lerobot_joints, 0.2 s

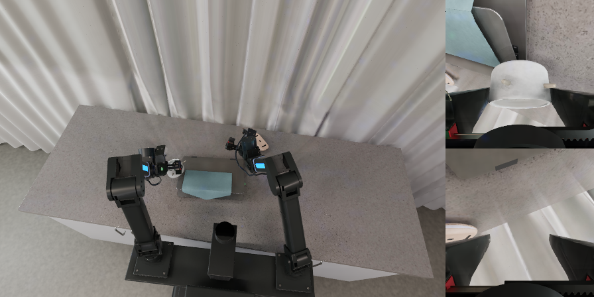R joints 23 136 75 25 1 33, 532 -27 95, 75 30 -59, -3 91 42, 84. L joints 14 109 42 5 27 2, 371 260 94, 51 -34 -79, 2 92 -39, 81. Camera -129 14 1128, 52 3 -86, 9 -100 2
{"right_j1.pos": 22.9, "right_j2.pos": 136.1, "right_j3.pos": 75.3, "right_j4.pos": 25.4, "right_j5.pos": 0.8, "right_j6.pos": 32.8, "right_grip.pos": 100, "left_j1.pos": 14.0, "left_j2.pos": 108.7, "left_j3.pos": 42.5, "left_j4.pos": 4.8, "left_j5.pos": 27.0, "left_j6.pos": 1.7, "left_grip.pos": 97}

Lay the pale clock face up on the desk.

{"right_j1.pos": 19.8, "right_j2.pos": 139.0, "right_j3.pos": 81.9, "right_j4.pos": 16.0, "right_j5.pos": -1.6, "right_j6.pos": 22.2, "right_grip.pos": 100, "left_j1.pos": 17.6, "left_j2.pos": 110.7, "left_j3.pos": 36.9, "left_j4.pos": 18.0, "left_j5.pos": 24.6, "left_j6.pos": 11.8, "left_grip.pos": 48}
